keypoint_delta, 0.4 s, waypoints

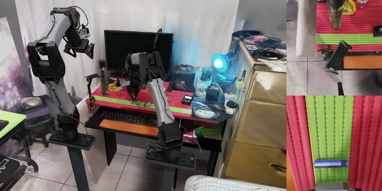R -48 621 1070, -1 100 5, 25 -4 97, 41. L -303 342 1004, 12 86 49, 97 1 -25, 91. Camera 669, 0 50 87, 100 0 0

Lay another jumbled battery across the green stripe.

R499528503507498498502503479 L500500500505500499496500501
